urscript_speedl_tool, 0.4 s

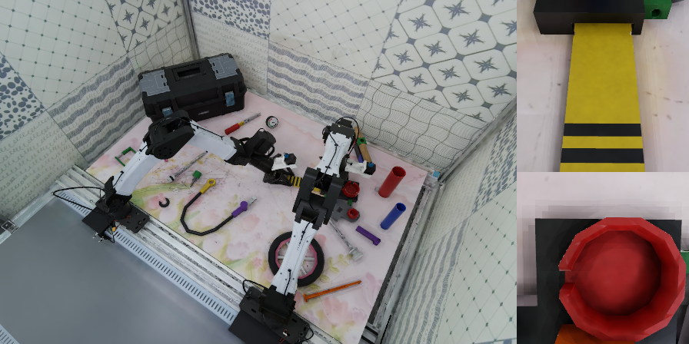R 287 914 558, 29 95 -9, -26 -1 -97, 35. L 113 949 589, 81 55 -22, -26 0 -96, 39. Camera 964, 0 84 55, 100 0 0

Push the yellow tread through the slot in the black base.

speedl(in_tool([0.000, 0.000, 0.000, 0.00, 0.00, 0.00]), a=5) # right
rq_move(255) # right
speedl(in_tool([0.017, -0.001, 0.025, 0.00, 0.00, 0.00]), a=5) # left
rq_move(255) # left
